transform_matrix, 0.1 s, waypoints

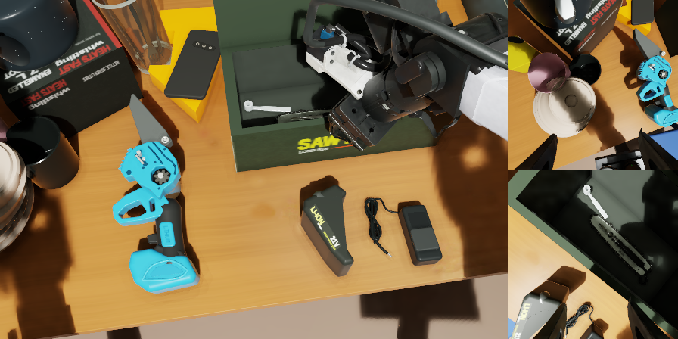R 359 -104 166, 33 28 -90, 75 -66 7, 57. L 253 373 295, 45 -10 -89, -21 -98 1, 74. Camera -1 -1 711, 45 4 -89, 3 -100 -4
right matrix: 0.569 0.752 0.333 0.359 0.700 -0.656 0.282 -0.104 0.431 0.072 -0.900 0.166; gripper: 0.057
left matrix: 0.871 -0.207 0.446 0.253 -0.180 -0.978 -0.104 0.373 0.458 0.010 -0.889 0.295; gripper: 0.074

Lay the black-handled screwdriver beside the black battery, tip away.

right matrix: 0.402 0.875 0.269 0.398 0.816 -0.476 0.329 -0.100 0.416 0.087 -0.905 0.172; gripper: 0.053
left matrix: 0.872 -0.212 0.442 0.254 -0.184 -0.977 -0.105 0.373 0.455 0.010 -0.891 0.295
